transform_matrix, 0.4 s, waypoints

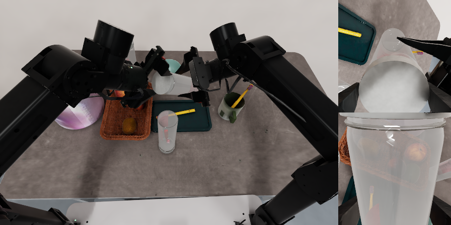R 374 -51 274, 21 70 -68, 88 17 44, 63. L 332 6 334, 45 -62 -65, 28 -59 75, 66. Camera 12 8 700, 53 -4 -85, -5 -100 2
right matrix: -0.420 0.884 0.208 0.374 0.695 0.166 0.699 -0.051 0.584 0.438 -0.684 0.274; gripper: 0.063
left matrix: 0.851 0.279 0.446 0.332 0.517 -0.595 -0.615 0.006 0.094 0.754 -0.650 0.334; gripper: 0.066

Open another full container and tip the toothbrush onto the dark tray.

right matrix: -0.428 0.881 0.201 0.373 0.687 0.172 0.706 -0.049 0.588 0.440 -0.679 0.275; gripper: 0.021
left matrix: 0.663 -0.598 0.450 0.334 -0.266 -0.751 -0.605 0.006 0.699 0.282 -0.657 0.331; gripper: 0.061
